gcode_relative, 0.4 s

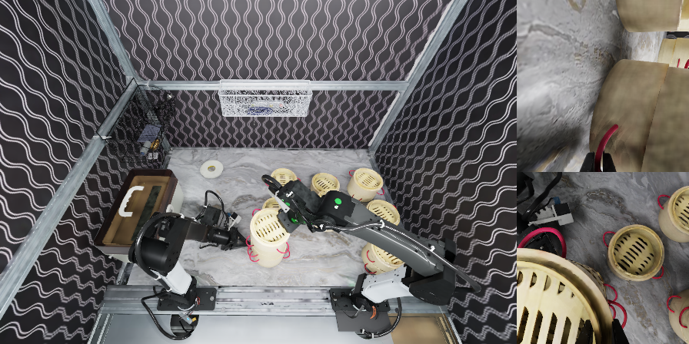R 212 -25 251, 41 35 -84, 65 -76 1, 15. L 194 104 27, -6 -88 -48, -1 -48 88, 7. Camera -115 57 895, 62 0 -79, 0 -100 0

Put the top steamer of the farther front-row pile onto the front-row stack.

T1 G91 G1 X0.1 Y0.5 Z-6.4 A-1.0 B0.7 C-0.3 S0.0
T2 G91 G1 X0.0 Y0.0 Z0.0 A0.0 B0.0 C0.0 S4.9
